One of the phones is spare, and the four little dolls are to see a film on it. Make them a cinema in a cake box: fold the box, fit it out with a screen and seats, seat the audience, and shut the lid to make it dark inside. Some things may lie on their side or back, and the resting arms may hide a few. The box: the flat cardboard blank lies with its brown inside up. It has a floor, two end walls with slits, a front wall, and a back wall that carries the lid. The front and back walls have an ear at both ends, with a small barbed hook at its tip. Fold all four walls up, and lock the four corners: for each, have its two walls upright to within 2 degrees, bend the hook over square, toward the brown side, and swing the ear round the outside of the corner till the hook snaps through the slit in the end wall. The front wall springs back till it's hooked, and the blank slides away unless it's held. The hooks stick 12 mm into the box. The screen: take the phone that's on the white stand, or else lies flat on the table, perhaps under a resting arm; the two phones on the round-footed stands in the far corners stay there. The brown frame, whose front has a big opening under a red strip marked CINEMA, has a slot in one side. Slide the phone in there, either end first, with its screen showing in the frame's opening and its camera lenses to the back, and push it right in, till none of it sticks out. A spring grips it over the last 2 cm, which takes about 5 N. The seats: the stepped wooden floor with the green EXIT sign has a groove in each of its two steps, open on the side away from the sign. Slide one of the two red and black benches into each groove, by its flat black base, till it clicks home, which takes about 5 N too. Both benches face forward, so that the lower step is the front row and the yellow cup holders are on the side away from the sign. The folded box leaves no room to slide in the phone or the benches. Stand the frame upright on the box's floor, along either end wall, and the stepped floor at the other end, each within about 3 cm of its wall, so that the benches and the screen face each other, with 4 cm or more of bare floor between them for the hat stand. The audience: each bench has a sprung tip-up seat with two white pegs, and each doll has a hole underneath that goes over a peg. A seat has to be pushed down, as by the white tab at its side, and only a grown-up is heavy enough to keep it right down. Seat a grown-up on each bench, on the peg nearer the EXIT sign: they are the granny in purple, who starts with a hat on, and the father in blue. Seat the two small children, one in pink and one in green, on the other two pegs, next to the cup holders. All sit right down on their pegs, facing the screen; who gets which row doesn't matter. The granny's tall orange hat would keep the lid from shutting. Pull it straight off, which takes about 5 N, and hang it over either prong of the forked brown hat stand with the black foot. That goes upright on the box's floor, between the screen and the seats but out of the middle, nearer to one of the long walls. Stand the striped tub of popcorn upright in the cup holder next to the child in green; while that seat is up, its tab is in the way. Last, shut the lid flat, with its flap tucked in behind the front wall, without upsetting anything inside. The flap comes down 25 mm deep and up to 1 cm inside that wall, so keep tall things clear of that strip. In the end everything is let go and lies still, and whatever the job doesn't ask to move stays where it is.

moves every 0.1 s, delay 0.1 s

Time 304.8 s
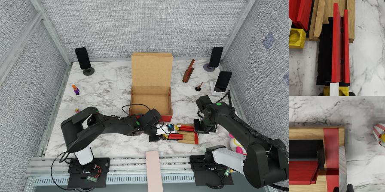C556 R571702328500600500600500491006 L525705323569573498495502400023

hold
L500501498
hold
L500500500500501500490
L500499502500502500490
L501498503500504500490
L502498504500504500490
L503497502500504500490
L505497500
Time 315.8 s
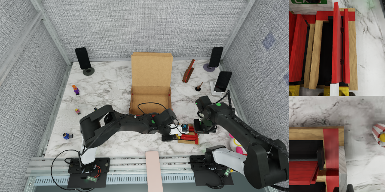C556 R571702328501600500600499490006 L541706323567574494491500400022

R505500501 L500500502
R504500500
R503500500
hold
hold
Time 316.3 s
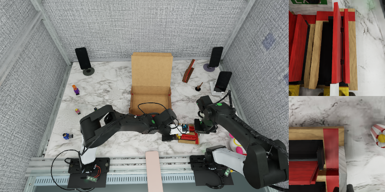C556 R571702328500600500600500490006 L541705323568573494491501400022

hold
hold
hold
hold
hold
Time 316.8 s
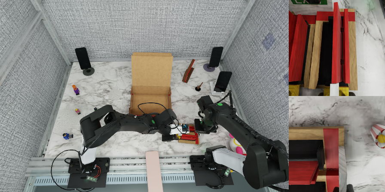C556 R571702328500600500600501490006 L541705323568573494491500400022

hold
hold
hold
hold
L499501501500500501514
L499501501500500501509
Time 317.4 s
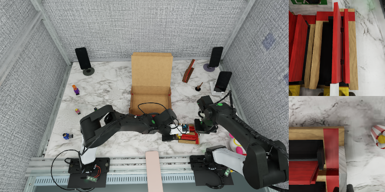C556 R571702328499600500600501491006 L541705323568573494491500400023

L499501501500500501508
L495505499499500503500
L493507498498500504500
L493507498498500504500
L489498497498500504500
L487488497498500504500
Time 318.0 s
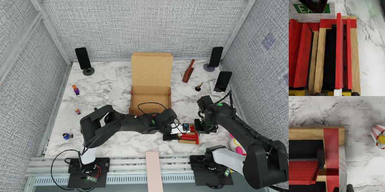C556 R571702328499600500600501491006 L543704324570571495491502400032

L485477497499500503500
L485466499
L489471501
L492483502
L493496502
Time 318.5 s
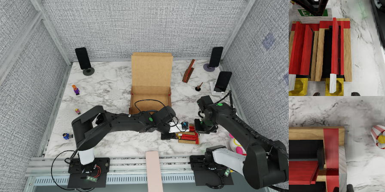C556 R571702328499600500600501491006 L540697323569572495491502400032

L493501500
L495499501
L498497501
L500496500
L501496500
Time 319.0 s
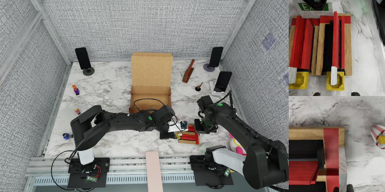C556 R571702328499600500600501491006 L538697323567574494491500400032

L501497500
hold
hold
hold
L488499502495495504495
L476498503490489507495
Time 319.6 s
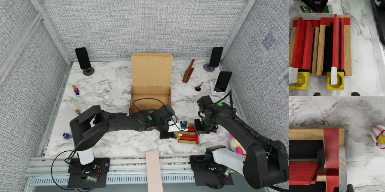C556 R571702328500600500600501491006 L537696323567574494491500400030

L465497504486484511500
L460499503484481513500
R499489500 L456505500483479516500
R498478500 L454509499482478517500
R493470500 L452510500483477518500
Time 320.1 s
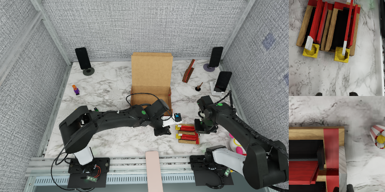C556 R572702328501600500600499491006 L527691326561579495509487401028

R485465501 L451510501484476519500
R478466500501500504495 L450510501485476519500
R475469497499501504495 L450510500485476519500
R475470495499502504495 L450509501486475519500
R475470495498503504495 L450508501487475519500
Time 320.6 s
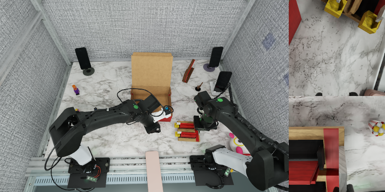C556 R567691329503600502600497494006 L511689328548588496541474412028

R476472492498504504495 L450507500488474519500
R477473489498504504495 L451505500489474519500
R480478481498504504495 L451504501490474519500
R484482475498504504495 L451504501490473519500
R487486470499504504495 L450502502491473518500
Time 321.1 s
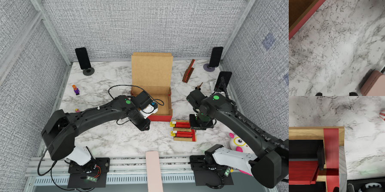C556 R561684326503600501600497494006 L498688330534594498566474429028

R489488469499504504495 L450502501492473518500
R484491476499505504495 L450501500493473518500
R479495484497505503495 L450501500493473519500
R468497498497505503495 L451501499494474519500
R459496508498505503495 L453501499494475519500
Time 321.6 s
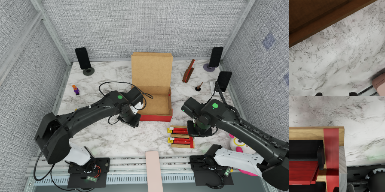C556 R556683317505600500600495494006 L482686333519598500589483458028

R459493512500505505495 L461502498495480516500
R458491515502504508495 L460501498496479516500
R459490515502504508495 L456500498496477517500
R459491514501503507495 L464501497497482515500
R458493513501502507495 L474502496497489512500
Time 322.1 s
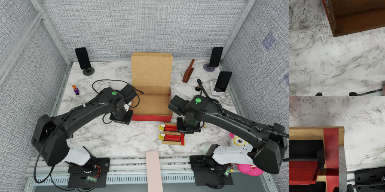C556 R544683323506600500599494491006 L471685335508600501598493482028

R460497510501501507495 L483503494497494509500
R461500508501501506495 L487503495497496508500
R462505505500501506495 L487503495497497508500
R463509504500502506495 L488504495497497508500
R465511502501502507495 L490504496497498506500
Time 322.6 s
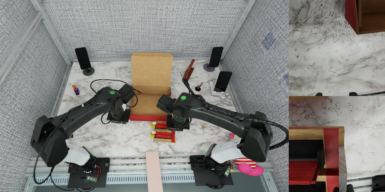C556 R534687326506600500599494490006 L468685334503600501599497486028

R466513500501502507495 L493503498498499504500
R467515499500502507495 L496503499498500503500
R470518498500502506495 L498503500
R477514498499501505495 L500502500
R479513497499501505495
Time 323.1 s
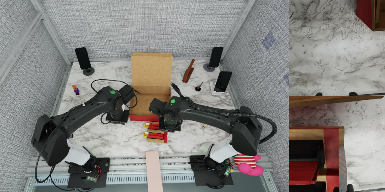C556 R526694327504600501599496490006 L467686334499600499599501487028

R480511497499501505495
R481511496499501504495
R484511495498501504495
R486510496498501504495
R488509496498500504495
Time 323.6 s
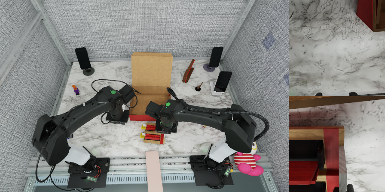C556 R523698327503600502599497489006 L467686334499600499599501487028

R489506496498500503495
R490506496498500503495
R490507496498500503495
R491508495498500503495
R491507495498500503495
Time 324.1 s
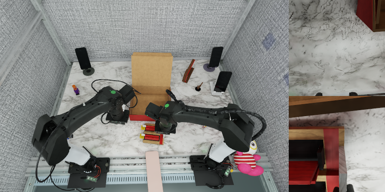C556 R523701327503600502599497489006 L467686334499600499599501487028

R492505495498500503495
R493505494498500503495
R493505494498500502495
R493504494498500502495
R493504494
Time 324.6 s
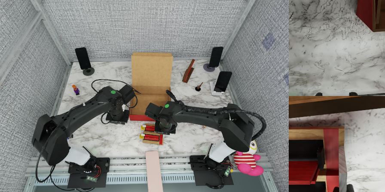C556 R522701327502600502599498488006 L467686334499600499599501487028

R494504495
R496503496
R499502496
R499502497
R499502497
R499502497
R500502497
R500502497
R500502498
R500502498
R500502498
R500502498
R500502498
R500502498498500500516
R500502498498500500516
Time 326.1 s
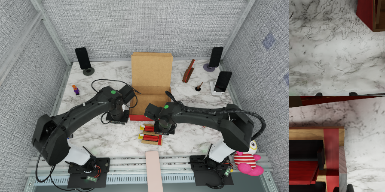C556 R521702327500600502599500488007 L467686334499600499599501487028

R500501498499499500513
R500497499
R500496499
R500497499
R501482499
R501467499
R501466499
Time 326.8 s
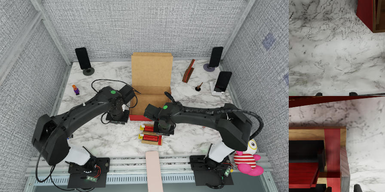C556 R521702326501600499599499488020 L467686334499600499599501487028

R503461511503501501500
R509462520504502499500
R513462526504502498500
R516463534506503497500
R520467538508502496500
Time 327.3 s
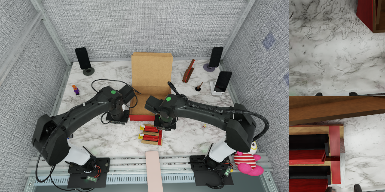C556 R522690331500600501599500485020 L467686334499600499599501487028

R522468541509502495500
R519475534508500495500
R520476535508500495520
R522477536508500495520
R525475542509502494510
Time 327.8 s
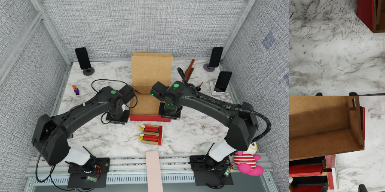C556 R528681343502600507598500481039 L467686334499600499599501487028

R521479536508501495500
R525483534508501494500 L514502498501500500500
R531487533508501494500 L528504497502500500500
R536486538509502494500 L539505496503500499500
R530486534509501495500 L534505499503499499500
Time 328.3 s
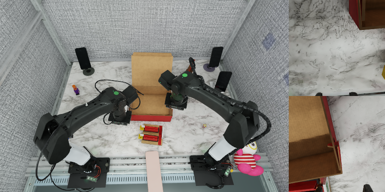C556 R537677353506599512597497476039 L471686332499600499599501485028

R528486535510500496500 L533505501504497499500
R528488538511500496500 L535505501505496499500
R532489543512501496500 L540506500505496499500
R527489540512501496500 L533505501505497499500
R520489544512501496500 L533505502505496500500
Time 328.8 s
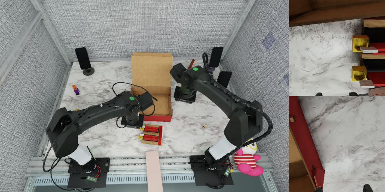C556 R549676363510598516596495472039 L486688329500600501599500484028

R514490549512501496500 L534504502506497500500
R513490557512502496500 L539505501506497500500
R512491551512502496500 L532505500505498500500
R511489551512502496500 L531505501505497500500
R510488552512502496500 L533505501505497500500
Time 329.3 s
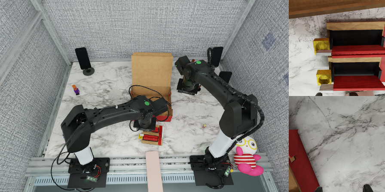C556 R554676376513597522595494469039 L500690327501600505599500485028

R510487559513503497500 L538506501505497500500
R511489551512503497500 L532506499505498500500
R511490550512503496500 L531507499505498500500
R512489552512503496500 L532506500505498501500
R512488559513503496500 L538506499505498501500
